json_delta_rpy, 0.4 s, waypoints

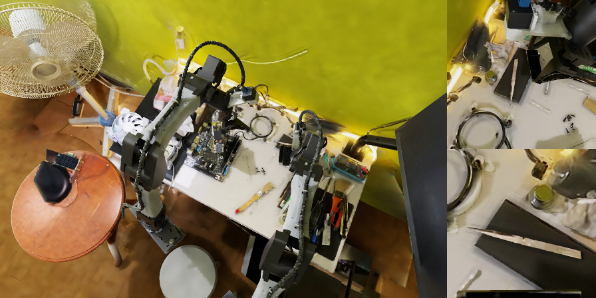R 526 65 91, 43 40 -81, 70 -71 3, 77. L 445 229 237, 50 -67 -55, -80 -60 0, 93. Camera 102 -20 1020, 24 26 -93, 73 -68 0

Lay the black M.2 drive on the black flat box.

{"right": {"position": {"x": 32.4, "y": -16.6, "z": -35.0}, "rotation": {"roll": -1.1, "pitch": 3.5, "yaw": -12.7}, "grip": 0.78}, "left": {"position": {"x": -0.1, "y": 0.0, "z": 0.1}, "rotation": {"roll": 0.1, "pitch": 0.1, "yaw": -0.1}, "grip": 1.00}}
